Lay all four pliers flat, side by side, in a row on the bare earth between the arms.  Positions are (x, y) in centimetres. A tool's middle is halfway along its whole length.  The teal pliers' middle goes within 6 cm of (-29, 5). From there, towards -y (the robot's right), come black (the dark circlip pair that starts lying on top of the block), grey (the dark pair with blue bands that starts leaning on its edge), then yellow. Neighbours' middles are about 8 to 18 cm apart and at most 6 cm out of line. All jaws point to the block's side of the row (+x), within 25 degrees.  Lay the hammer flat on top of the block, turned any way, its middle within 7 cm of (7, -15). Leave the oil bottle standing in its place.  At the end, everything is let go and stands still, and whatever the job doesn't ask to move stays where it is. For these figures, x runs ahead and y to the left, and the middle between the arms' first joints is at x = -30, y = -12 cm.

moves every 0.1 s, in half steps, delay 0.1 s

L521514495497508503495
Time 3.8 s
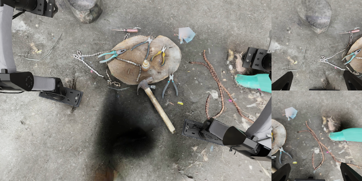C577 R611670318509589545598501479092 L409667373510588547598501478092

L545530491493516506495
L563546487490522509491
L569550488492524510493
L566546491494520510500
L564546493494520512492
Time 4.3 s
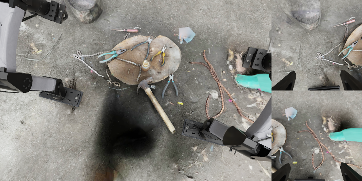C577 R611670318509589545598501479092 L420675370513591538593501463081

L562546494494520512492
L565552495493520512500
L541540501494510510500
L541540501494512510493
L547542499496514509493
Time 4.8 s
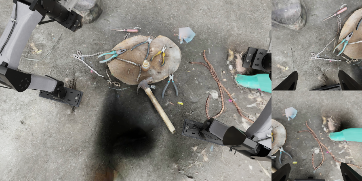C577 R611670318509589545598501479092 L433684368514594530586504448072

L562554494493520512500
L544544496494514510500
L543544498494512510492
L546546495494514510492
L564556491491520512500
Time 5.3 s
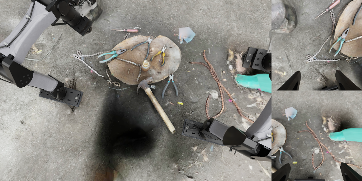C577 R611670318509589545598501479092 L443692366513596524578505437062

L546546493492514510500
L544548494492514510493
L545548491494518510493
L559560488491524512500
L543550490493518512500
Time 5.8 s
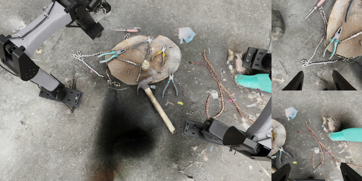C577 R611670318509589545598501479092 L454701365511598517569504428053

L541550490493520512492
L545550491492522510492
L558560486491528512500
L545546491492522510500
L548542493494522508500
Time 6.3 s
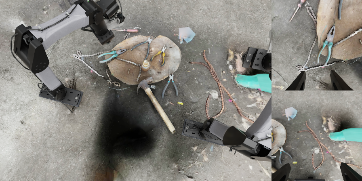C577 R611670318509589545598501479092 L464713362505600508558503419046

L552538496495524503500
L562546494493528506500
L550538492493524506500
L537538493495520503500
L528532498496518501500
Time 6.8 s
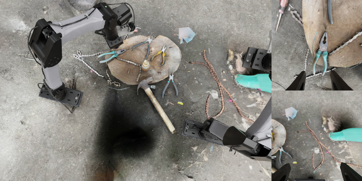C577 R611670318509589545598501479092 L472723362501600503547503412046

L526534496494516501500
L523538493493516504500
L520532489493514504500
L516524490494510501500
L512520491496508499500
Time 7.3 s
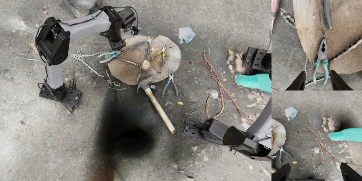C577 R611670318509589545598501479092 L475730362499600502542502409046

L510520489496506499500
L505524486494506501500
L500530482493504504500
L497532480491504506500
L497530480491504506500
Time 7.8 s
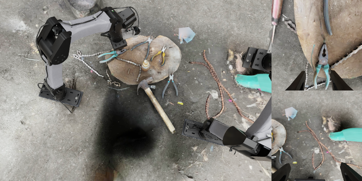C577 R611670318509589545598501479092 L477731364502600504541503409046

L497524480491504506500
L495518479491504506500
L495516479491504506500
L495516479491504506500
L495516479491504506500
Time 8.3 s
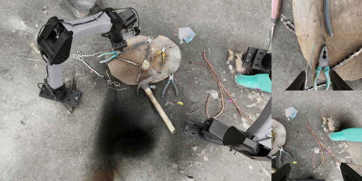C577 R611670318509589545598501479092 L477732364502600504541503409046

L495516479491504506500
L495516479491504506500
L493514481491504504500
L494510483493504504500
L493504487
L494502491
L494502491
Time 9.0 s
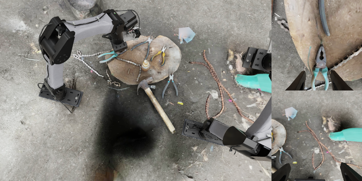C577 R611670318509589545598501479092 L477734362501600502539502408046

L494502491
L494500493
L494500493
L494500493
L496500493
L496500493
L494500493
L494500493
L493518487
L492530483
L492534483
L502530491500502498500
L508526498
L506524501
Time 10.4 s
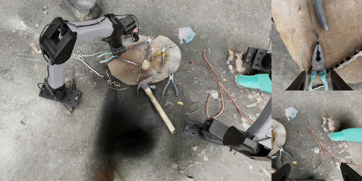C577 R611670318509589545598501479092 L475740359498600500538501407046

L506516501
L506514501
L506514501
L504518499
L501522498
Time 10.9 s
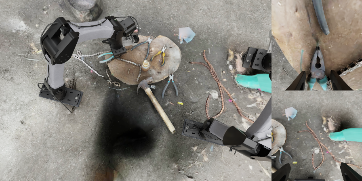C577 R611670318509589545598501479092 L475743359499600501538501407046

L504516499
L504508499
L501508498
L501508498
L501508498
L501508498
L501508498
L501508498
L501508498
L501508498
L501508498
L501508498
L501508498
L501508498
L501508498498500500460
L501508498498500500460
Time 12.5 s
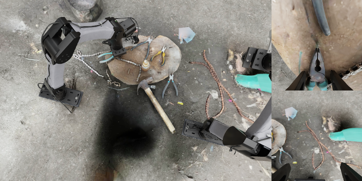C577 R611670318509589545598501479092 L475744359499600501537501407039

L502508500500500500469
L502508500500500500468
L502508500500500500468
L500478498
L500450498
L498406490498490500490
L496362482498482499490
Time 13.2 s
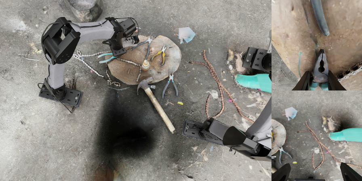C577 R611670318509589545598501479092 L475744359498600500537500407032

L489360462501472496490
L480372439503464493490
L467396419499460494490
L456436408494456499490
L447462404492454502490
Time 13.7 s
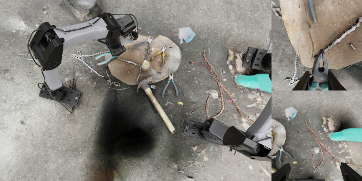C577 R611670318509589545598501479092 L474726351501600501549500413032

L449474405494452499490
L467472436497462497490
L474474442499462494490
L476482440501458494490
L467492421501456494490
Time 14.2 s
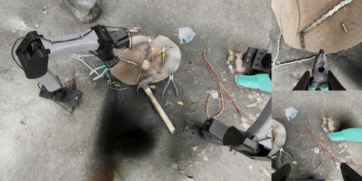C577 R611670318509589545598501479092 L466726335498600497565499424032

L481484445500464492490
L488488449502462489490
L488496449501458487490
L477508429502456489490
L486498450502464489490
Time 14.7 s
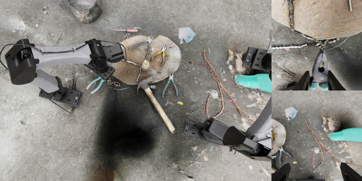C577 R611670318509589545598501479092 L460729321498600496578499437032

L493502454501460487490
L495512454501456487490
L485524438500454490490
L494510456500462490490
L502518465501460487490
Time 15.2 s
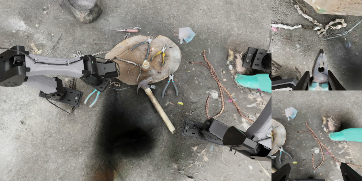C577 R611670318509589545598501479092 L454735309498600496587500451032

L508528465501458485490
L501540459501458485490
L505528470499462486490
L520522487500470484490
L530520497500476484490
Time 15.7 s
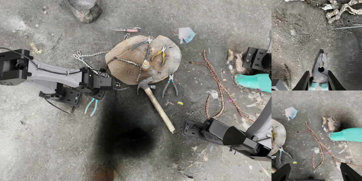C577 R611670318509589545598501479092 L449744301498600496594500467032

L529522499501484485490
L520524499500488490490
L518516500500490492490
L518510500500492492490
L518508500500494492490
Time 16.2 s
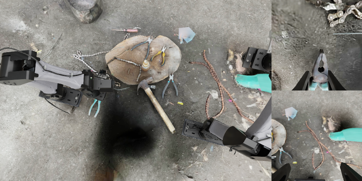C577 R611670318509589545598501479092 L451749301502600496596497473032

L515506501501494494490
L510506500501494494490
L510506500501494494490
L510508500501496494490
L511508502501496496490
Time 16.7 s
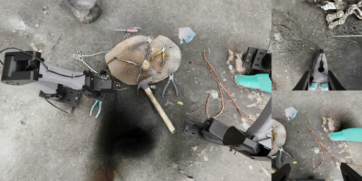C577 R611670318509589545598501479092 L452752300503600496596496474032

L513504501501496496490
L511500502501496496490
L511498502501496496490
L511496502501496494490
L511496502501496494490
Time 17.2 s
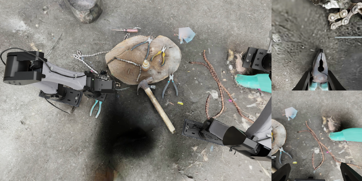C577 R611670318509589545598501479092 L451753300502600496596497474032

L511496502501496494490
L511496502501496494490
L511496502501496494490
L511496502501496496490
L508496500501496496490
L508496500499496496490
L508496500499496496490
L508496500501496496490
L509492502501496496514
L509490502501496496508
L510482500499496496517
L504474501500498498508
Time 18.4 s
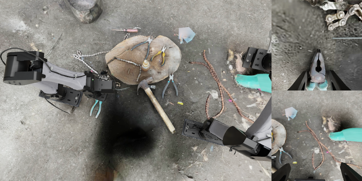C577 R611670318509589545598501479092 L452753300504600496597495475042

L505452511500498498516
L504430524500498500511
L509406549504502501509
L513392571509508502500
L509410582512516506505
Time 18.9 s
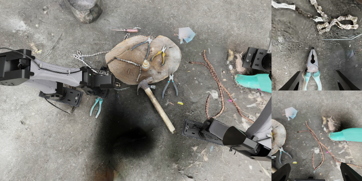C577 R611670318509589545598501479092 L456744304510599497597490477061

L503434583512520507500
L501452584515522511500
L496470561513518511500
L507474564514518509500
L515474573514518509500
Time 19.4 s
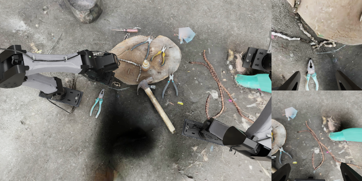C577 R611670318509589545598501479092 L461734318512599500595489471065

L527468590516516507500
L523472571515514505500
L522474567515516505505
L527476572516516507505
L539474589517514504500
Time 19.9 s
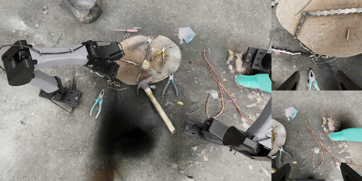C577 R611670318509589545598501479092 L467731329512599504593490465068

L527478572515512505500
L528478567515512505500
L537478569517514504500
L551474585519514502500
L532480568515510505500
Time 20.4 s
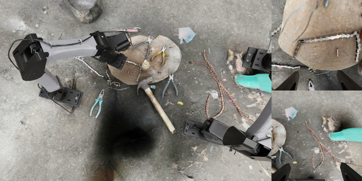C577 R611670318509589545598501479092 L476728340514599509590491458069

L534480568515510505505
L543480570517510504505
L556478581519512502500
L536484566515508505500
L535484564515508505500
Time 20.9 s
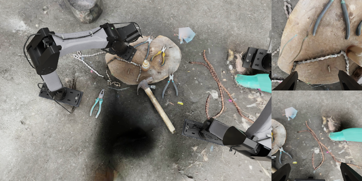C577 R611670318509589545598501479092 L487726350516598514588492453074

L542486564515510505500
L557484575517510504500
L537488561515508505500
L536492557516508507500
L542494558516508507500
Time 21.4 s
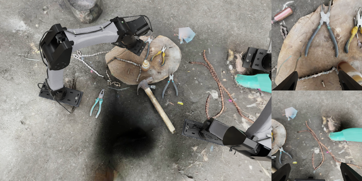C577 R611670318509589545598501479092 L498726358519596519585494447074

L559494566518510506500
L541496554514508507500
L525510544512506507500
L515518536512506507500
L516524535512506507500
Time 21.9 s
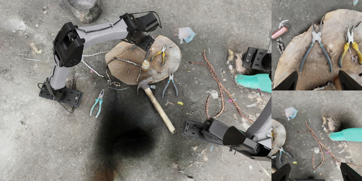C577 R611670318509589545598501479092 L508727365521595522582495444074

L521522538514504505500
L524510540513504501500
L519504539514502499500
L515502536512502499500
L512506534512502499500
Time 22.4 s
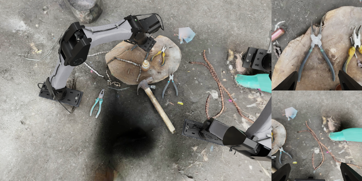C577 R611670318509589545598501479092 L510732366519596522581497442074

L510510533511500502500
L507514531511500502500
L505514530511500502500
L505508530511500502500
L502506526511500504500
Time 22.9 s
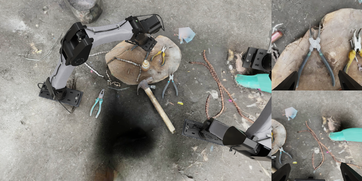C577 R611670318509589545598501479092 L511734367520595523581497442074

L498508525509500504500
L498508525509500504500
L498506525509500504500
L497508523507500504500
L495508524508500506500
